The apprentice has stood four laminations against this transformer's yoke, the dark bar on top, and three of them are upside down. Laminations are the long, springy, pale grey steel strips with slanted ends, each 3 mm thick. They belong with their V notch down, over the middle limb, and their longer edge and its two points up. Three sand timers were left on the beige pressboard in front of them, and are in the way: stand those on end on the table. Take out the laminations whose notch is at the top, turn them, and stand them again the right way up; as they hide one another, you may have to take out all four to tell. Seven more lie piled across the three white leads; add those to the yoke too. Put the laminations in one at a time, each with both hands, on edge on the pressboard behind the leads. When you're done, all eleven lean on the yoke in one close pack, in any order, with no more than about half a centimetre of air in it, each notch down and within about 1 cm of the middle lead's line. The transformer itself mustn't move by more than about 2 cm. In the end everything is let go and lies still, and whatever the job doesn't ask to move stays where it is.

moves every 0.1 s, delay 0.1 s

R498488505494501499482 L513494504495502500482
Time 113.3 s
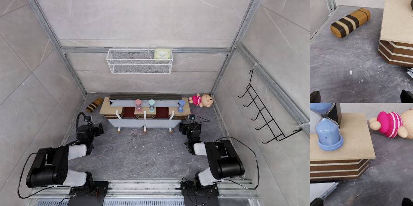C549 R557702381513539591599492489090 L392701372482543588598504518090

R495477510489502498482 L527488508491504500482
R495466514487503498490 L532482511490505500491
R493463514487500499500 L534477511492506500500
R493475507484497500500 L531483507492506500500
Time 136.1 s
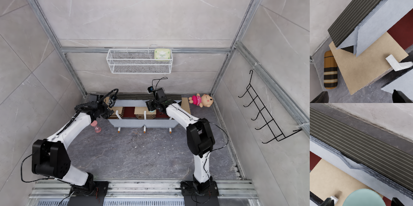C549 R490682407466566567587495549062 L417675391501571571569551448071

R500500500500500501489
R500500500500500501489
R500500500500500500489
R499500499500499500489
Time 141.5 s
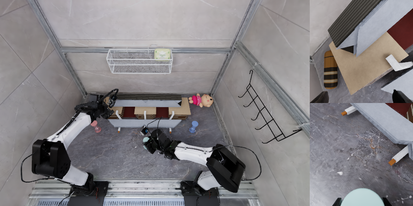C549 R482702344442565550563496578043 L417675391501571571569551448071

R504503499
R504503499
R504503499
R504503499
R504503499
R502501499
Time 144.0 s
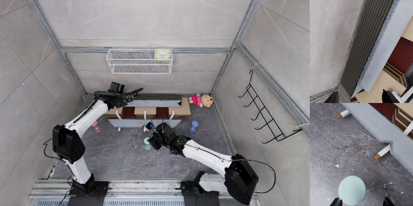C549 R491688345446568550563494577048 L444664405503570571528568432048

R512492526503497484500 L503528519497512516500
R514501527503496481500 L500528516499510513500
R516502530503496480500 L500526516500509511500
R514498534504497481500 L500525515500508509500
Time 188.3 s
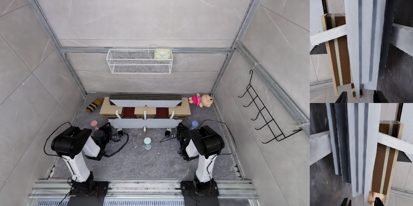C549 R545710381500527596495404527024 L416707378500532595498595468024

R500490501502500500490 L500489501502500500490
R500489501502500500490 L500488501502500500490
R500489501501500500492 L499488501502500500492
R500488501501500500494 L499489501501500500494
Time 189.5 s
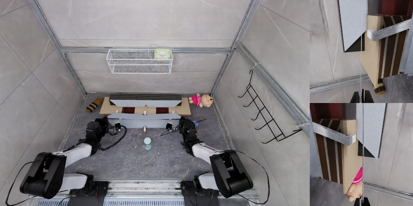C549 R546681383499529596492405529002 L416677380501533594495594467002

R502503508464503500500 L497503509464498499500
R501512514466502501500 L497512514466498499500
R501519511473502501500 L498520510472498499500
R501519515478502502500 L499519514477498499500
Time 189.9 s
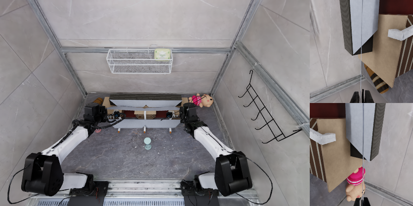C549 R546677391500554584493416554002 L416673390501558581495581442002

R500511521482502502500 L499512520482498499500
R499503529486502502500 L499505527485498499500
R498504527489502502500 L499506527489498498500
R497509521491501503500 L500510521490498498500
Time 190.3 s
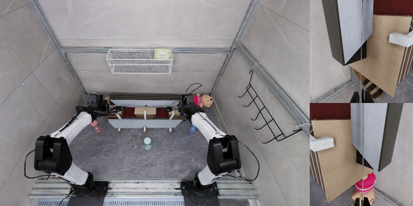C549 R546680399500565576494425565002 L416675398500569572496572431002

R498510511493501502500 L500511510492498499500
R498515504496501502500 L501515503496498499500
R497514500500501502500 L500515498
R497513500502501502500 L500515499502499499500
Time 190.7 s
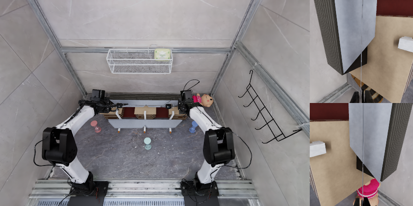C549 R546684403500570571495429570002 L416679403500574568496568426002

R497515500 L500516499
R498512502 L500513500501499499500
R497510503 L500508502
R497509503 L500508502
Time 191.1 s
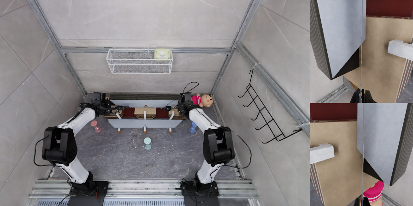C549 R546688403500570571495429570002 L416684403501573568496568427002

R498510502500501502500 L500510501500499499500
R498512501499501501500 L500513500498499499500
R499512500498501501500 L500512500
R499509500 L500509499
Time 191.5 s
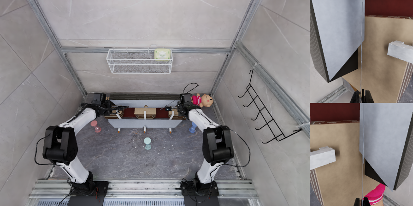C549 R546691403500571571495429571002 L416686403500574567496567426002

R499505499 L500505499
R499503499 L500504499
R499503499 L501503499
R499503499 L501503499
R499503499 L500503499
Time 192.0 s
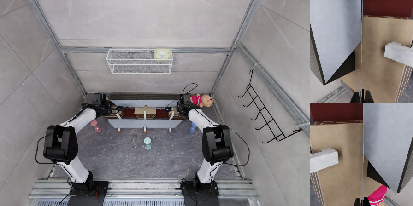C549 R546691403500571570495430571002 L416687403501574567497567426002

R499503499 L500502499
R499503500
R499502500
hold
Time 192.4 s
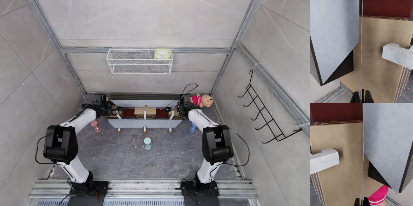C549 R546692403501571570496430571002 L416688403501574567498567426002

hold
hold
hold
R500496505500500500540 L500495505500500501540
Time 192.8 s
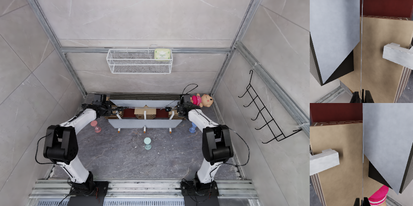C549 R546692403500571570496430571002 L416688403501574567498567426002

R500491510500500500540 L500491510500500501540
R500486515500500500540 L500486516500500500540
R499479519501500500519 L500482519500500500519
R500478518500500500510 L500482519499500501510
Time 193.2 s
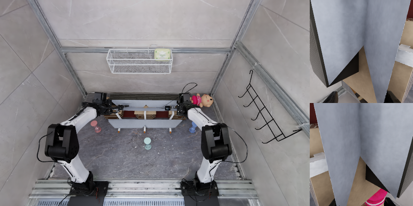C549 R545691406500571570496430571054 L416686406501574567498567426054

R501481517 L499485517
R502486515 L498489516
R503490513 L498493513
R502493511 L497497512
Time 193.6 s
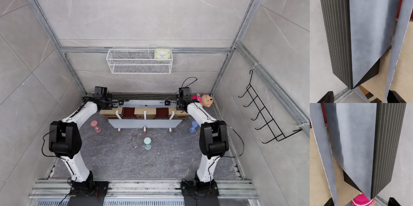C549 R545686414500570572497428570059 L417680413501573568498568427059

R502495510 L497498511
R502496509 L497500511
R502497508 L497500510
R502497507 L497500509
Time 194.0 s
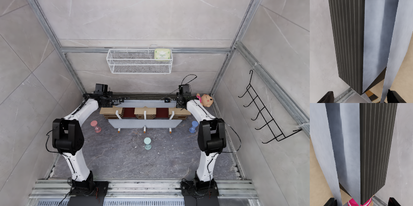C549 R545685417501570571498429570059 L417680416500574567498567426059

R502497507 L497500508
R502498508 L498500509
R502498508 L498501509
R502497505 L498501507
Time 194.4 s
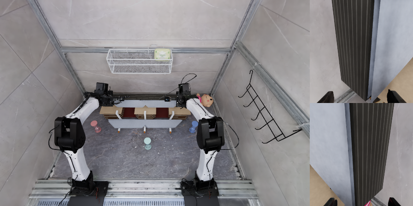C549 R545686420501571571498429571059 L417680419500574567498567426059

R502496502 L498500503
R502495500 L497499501
R502495500 L497498501
R502495500 L497498502
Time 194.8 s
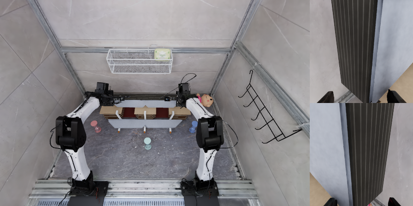C549 R545686420501571570498430571059 L417681420500574567498567426059

R502496500 L498498502
L498498502
hold
hold
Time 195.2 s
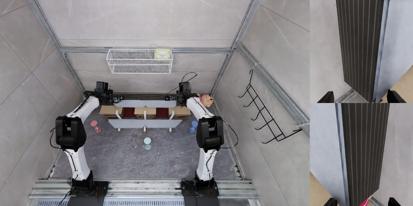C549 R545685420500571570497430571059 L416680420500574567498567426059

L501502499
hold
hold
hold
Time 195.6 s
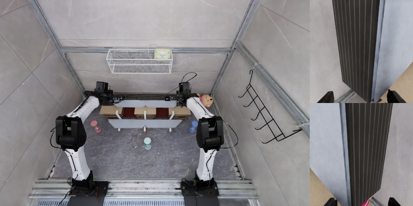C549 R545685420500572570496430572059 L416681420500575566497566425059

R500493492500499500530 L501493492500500500531
R500486483500499499530 L501487483499501500531
R497485474497500500516 L504485473497500500516
R493482465495501500500 L508482465495499499500
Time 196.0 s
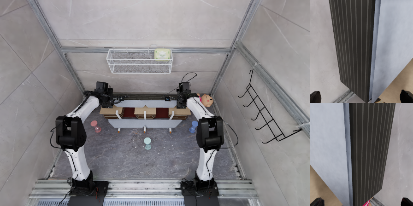C549 R546685418500573568496432573089 L416681418499577564497564423089

R486487460491505501500 L517485460492495498500
R477497455487509503500 L525492458488491496500
R481503463488509502500 L523499465489492497500
R482504465488512503500 L522503465488489496500
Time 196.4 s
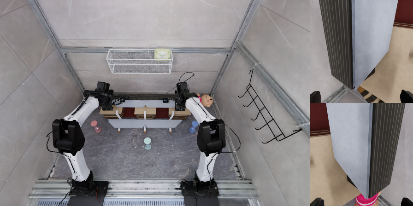C549 R538685408500580560498440580089 L422680408500583556501556417089

R482501466488515504500 L520501465488486496500
R485499470490514503500 L517498470490487496500
R480504467488514504500 L522499468490487495500
R479511464486515504500 L524504465488485495500
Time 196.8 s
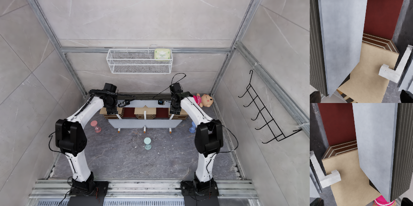C549 R533685401502585553508447585089 L428682401498588547509547412089

R483512468487514503500 L520504468489486496500
R482514468487514503500 L521505469489486496500
R485514470487514503500 L518508471489487496500
R485512471488513503500 L516510472489488497500
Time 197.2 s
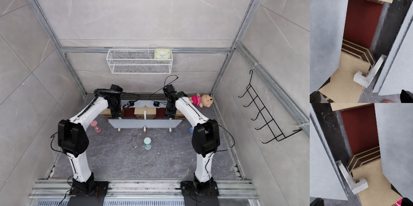C549 R525688391503591541521459589089 L436683392498593537523536410089

R487509475490511502500 L514510476490489498500
R489508478491510502500 L513508479491491498500
R490506481492508502500 L511506482492492498500
R491506483493507502500 L510504484493493498500
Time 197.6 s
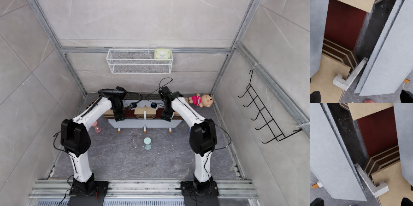C549 R521690386504594534530467589089 L440686387497596529531528409089

R492505484493506502500 L509504485494494498500
R492505485494505502500 L509504486494495498500
R493504486495504501500 L508504487494496498500
R492504487493504502500 L509503488493497498500
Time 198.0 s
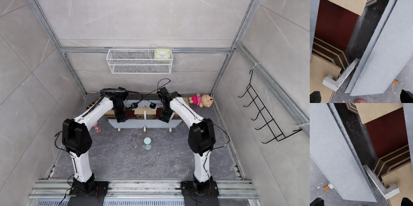C549 R519691384504595530534471589089 L441686385498597525535524410089

R491503488491504503500 L510503489492497497500
R493503490492503502500 L508502490493498498500
R497503490494502501500 L506502490494498499500
R499503489496501500500 L504502490496499500500
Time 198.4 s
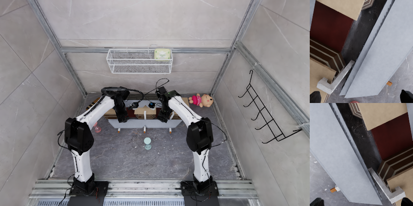C549 R516691383501597526537476590089 L443686384500598521538519410089

R500502491497501500500 L503502491497499500500
R500502492497501499500 L503502492
R500502492 L503502492
R500502493 L502502493
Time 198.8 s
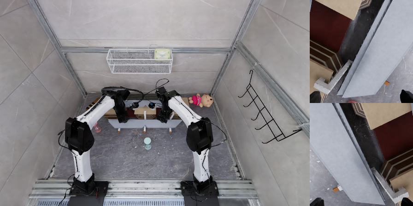C549 R516691381502597524538478590089 L444687383500598519539518410089

R500501495 L501501495
R500501497 L499501497
R500501498 L499501498
hold
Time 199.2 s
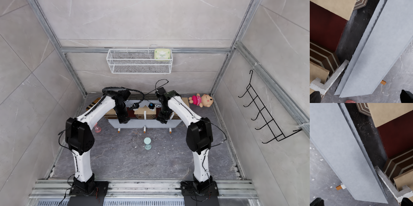C549 R516691380502597522538479590089 L444687382500598518539517410089

hold
hold
hold
hold
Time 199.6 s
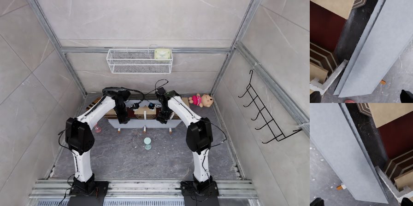C549 R516692380502598522538479590089 L444687382500598518539516410089

hold
R501516498496500500500 L501514499496500500500
R500528498492500500500 L501527497492500500500
R500528498493500501500 L501528497492500500500
R499530500492499501500 L501532498491500500500
R500527500493499501500 L501529499492500500500
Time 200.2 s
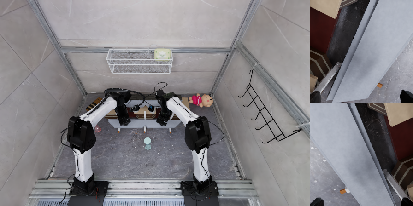C549 R516699378503599515537485592089 L444694380499599510539510408089

R500524502494500501500 L500526501493500499500
R501519503495500501500 L500520501495500499500
R501516502495499501500 L499518501495500499500
R501515502496499501500 L498516502496500500500
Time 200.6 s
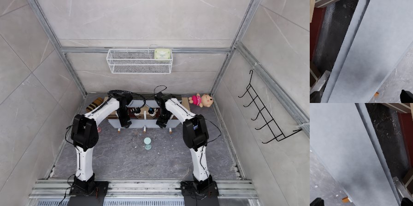C549 R516704377503599510538490592089 L445699380499600505539505408089

R501514503496499501500 L498516502496500500500
R501512504496499502500 L497516503496500500500
R501512504496499502500 L497514503496500500500
R501511504496499502500 L497514504496500500500
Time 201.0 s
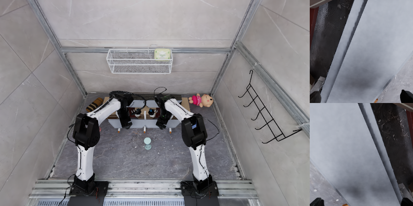C549 R516708377503600506538494592089 L446703379499600502539502408089

R500509504497499502500 L497513504496499499500
R499506505 L497509505497500499500
R499504505 L497504505
R499504505 L498501506
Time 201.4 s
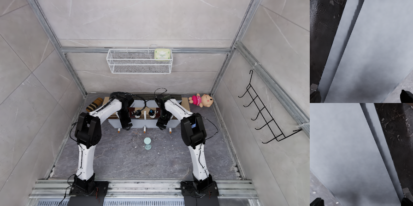C549 R516710377503600503538496592089 L446707379499600498539498408089

R499504505 L498500505
R499504505 L498500505
R499504504 L497501504
R500500502 L497501503
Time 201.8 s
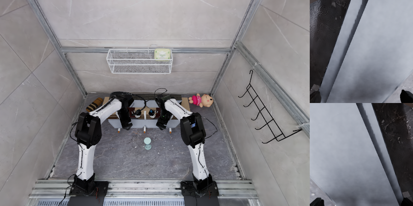C549 R516711377502600502538497593089 L446706380500600498539498408089

L498501501
hold
hold
hold
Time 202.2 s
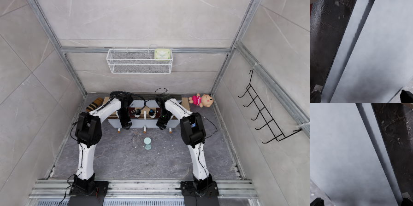C549 R516711378501600502537498593089 L445707380500600498539498408089

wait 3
R500500501500500500495 L500500500500500500495
R500500501500500500495 L500500500500500500495
R500500501500500499494 L500500500500500500494
R500500499500500499494 L500500500500500500494
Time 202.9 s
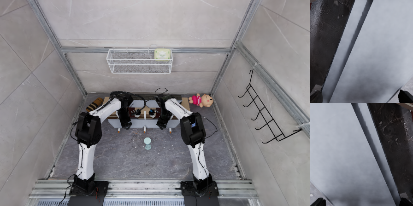C549 R516711378501600503537497593083 L445707380500600497539498408084

R500500498499500499494 L500500500500500500494
R501500498499500499494 L500500501500499500494
R501500498499500499494 L500500501500500500494
R501499498499500499494 L500500501500500500494
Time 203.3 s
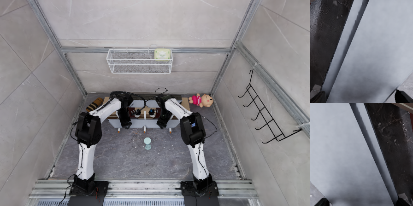C549 R516711379501600503537497593074 L445706380500600497539497408075

R501500498499500499494 L500501501500500501494
R501500498499500499494 L500501501501500501494
R501500498500500499495 L500501501501500501494
R501500498500501500495 L499501501501500500495
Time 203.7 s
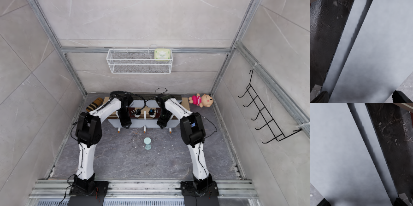C549 R516711378501600502537497593072 L445706380500600497539497408071

R502500499500501500507 L499501501501500500495
R502500499 L500501501501500500507
hold
hold
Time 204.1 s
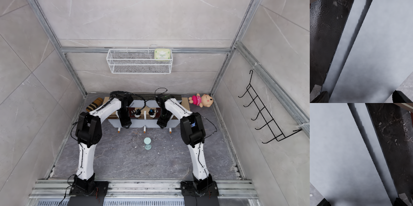C549 R516711378501600502537497593072 L445706380500600497539497408071

hold
hold
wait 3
R500497499 L500499499
R500495499 L500496499
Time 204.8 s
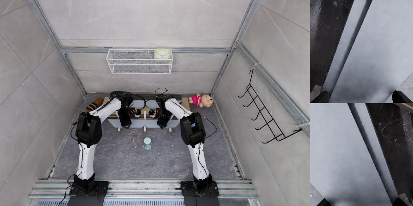C549 R516711378501600503537497593072 L445706380500600497538497408071

R500483498504500500500 L501484498505499500500
R499471496508500500500 L501472496509499500500
R498455497515501501500 L501456498516498499500
R497441501522502502500 L501441502522497498500
R496435510528503503500 L501433509528496497500
R496435517531504503500 L501432514531495497500
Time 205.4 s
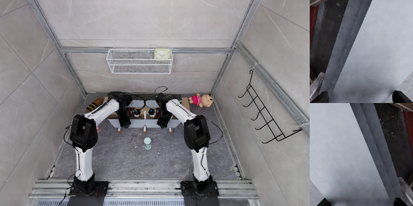C549 R516702376501599513537487592072 L445698378501600508537507407071

R495443523531505504500 L502440520531494496500
R495449527531505504500 L502446525531493496500
R494455533532506506500 L503453531532492495500
R493456538534506507500 L503454535534492493500
